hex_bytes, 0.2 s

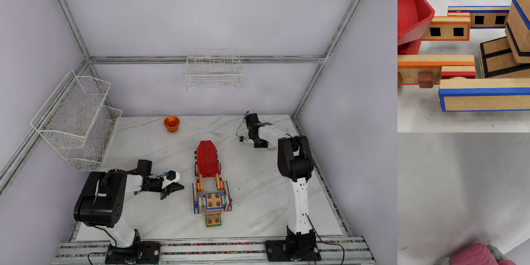R 369 845 658, 53 76 38, 6 -48 88, 43. L -73 813 368, 93 37 7, 8 -1 -100, 0. Camera 878, 0 76 65, 100 0 0

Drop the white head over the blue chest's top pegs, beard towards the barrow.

7F7803808800800800FFF800800800800800800FFF
